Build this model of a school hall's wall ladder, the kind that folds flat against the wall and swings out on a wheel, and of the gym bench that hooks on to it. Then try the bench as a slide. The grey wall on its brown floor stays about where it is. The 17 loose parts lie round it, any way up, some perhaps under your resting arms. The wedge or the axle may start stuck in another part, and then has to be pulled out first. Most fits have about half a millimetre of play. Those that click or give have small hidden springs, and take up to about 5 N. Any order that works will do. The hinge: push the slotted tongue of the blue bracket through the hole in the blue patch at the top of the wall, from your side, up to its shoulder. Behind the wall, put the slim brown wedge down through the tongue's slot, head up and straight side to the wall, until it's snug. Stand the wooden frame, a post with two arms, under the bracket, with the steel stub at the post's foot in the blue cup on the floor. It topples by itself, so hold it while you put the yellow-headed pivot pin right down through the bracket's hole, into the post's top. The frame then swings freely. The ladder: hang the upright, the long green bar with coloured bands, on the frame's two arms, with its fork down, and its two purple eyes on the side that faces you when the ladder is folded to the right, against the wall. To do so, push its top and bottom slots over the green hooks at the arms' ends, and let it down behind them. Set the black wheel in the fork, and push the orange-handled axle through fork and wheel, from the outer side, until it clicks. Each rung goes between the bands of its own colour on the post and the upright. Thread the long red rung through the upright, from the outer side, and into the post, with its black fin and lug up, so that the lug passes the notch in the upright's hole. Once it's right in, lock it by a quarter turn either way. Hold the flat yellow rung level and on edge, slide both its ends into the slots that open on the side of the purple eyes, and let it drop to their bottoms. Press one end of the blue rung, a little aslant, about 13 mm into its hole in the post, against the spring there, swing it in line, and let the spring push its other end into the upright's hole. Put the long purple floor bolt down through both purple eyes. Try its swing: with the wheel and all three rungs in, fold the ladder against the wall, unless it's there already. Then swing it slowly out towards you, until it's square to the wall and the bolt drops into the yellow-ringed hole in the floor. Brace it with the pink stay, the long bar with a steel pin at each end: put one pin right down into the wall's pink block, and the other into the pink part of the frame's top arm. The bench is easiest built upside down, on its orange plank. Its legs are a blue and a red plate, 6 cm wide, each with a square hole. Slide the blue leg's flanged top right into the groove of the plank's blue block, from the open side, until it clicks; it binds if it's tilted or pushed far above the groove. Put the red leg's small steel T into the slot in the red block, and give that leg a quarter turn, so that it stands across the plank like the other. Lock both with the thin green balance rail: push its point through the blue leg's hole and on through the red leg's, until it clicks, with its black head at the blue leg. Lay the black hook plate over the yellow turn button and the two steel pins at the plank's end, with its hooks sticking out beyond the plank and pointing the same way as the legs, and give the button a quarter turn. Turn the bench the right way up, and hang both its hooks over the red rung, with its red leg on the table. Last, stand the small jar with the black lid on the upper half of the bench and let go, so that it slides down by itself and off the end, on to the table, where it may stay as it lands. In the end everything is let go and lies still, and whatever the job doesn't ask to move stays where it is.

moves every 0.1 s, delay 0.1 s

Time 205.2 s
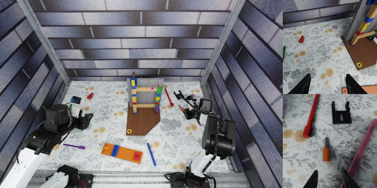C550 R584710385481571568595496531045 L436656345524557579596501470060

R493503503499497503500
R494503502499497503500
R494504500499497503500
R494504500499498503500
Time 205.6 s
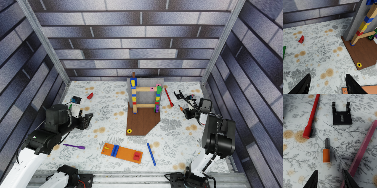C550 R584710385480571568595496531045 L436656345524557579596501470060

R494503500499498503500
R494503500499498503500
R495503500499498503500
R494503500499498503500
R494503500499498503500
R494503500499498503500
R495503500499498503500
R495503500499498503500
R495503500499498503500
R495503500499498503500
R495502500499498503500
R496502500499498503500
R496502501499498503500
R496502501499498503500
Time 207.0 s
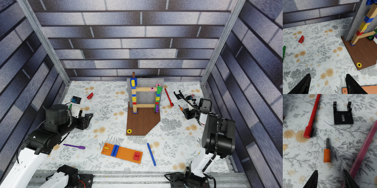C550 R583710385479570568595497532045 L436656345524557579596501470060

R495502500
R495502500
R496502500
R496502500
R496502500
R496502500
R496502500
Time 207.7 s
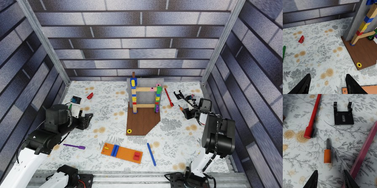C550 R583710386479570568595498532045 L436656345524557579596501470060

R496502500
R497501499
hold
hold
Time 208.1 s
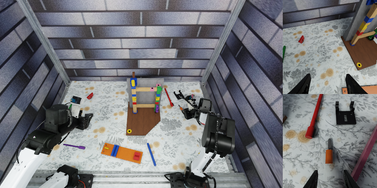C550 R582710386477571567594499533045 L436656345524557579596501470060

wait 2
R499505503498503499500
R499510506496505499500
R498513511496506498500
R497513514497505498500
R498510514498504498500
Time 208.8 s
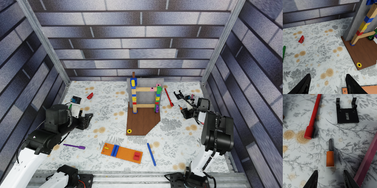C550 R580714387477573564595501532045 L436656345524557579596501470060

R501505511500504498500
R503503510501504498500
R503504509501503498500
R502505510501503498500
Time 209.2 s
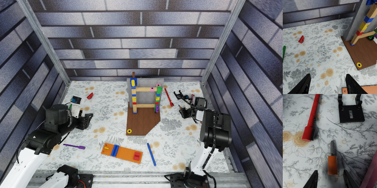C550 R579716389478574563595502531045 L436656345524557579596501470060

R502505510501503498500
R502503509502503498500
R503501509502502498500
R503501508502502498500
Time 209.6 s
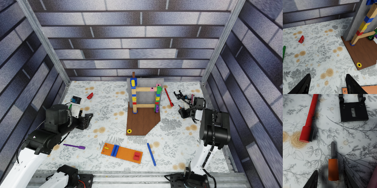C550 R579718390478575563595502531045 L436656345524557579596501470060

R503501508502502498500
R502502506502502498500
R502502505501502498500
R502502504501502498500
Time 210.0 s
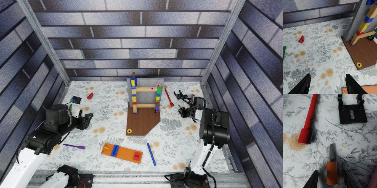C550 R579718391478574563595502531045 L436656345524557579596501470060

R502502503500502498500
R502502503500502498500
R502502503500502498500
R502502503500502498500
R503502503500503498500
R503502502
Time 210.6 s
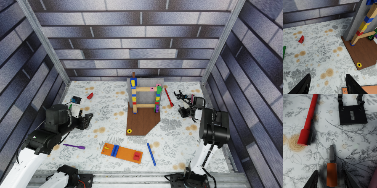C550 R579718392478574563595501531045 L436656345524557579596501470060

R503502502
R502502502
R502502501
R502502501
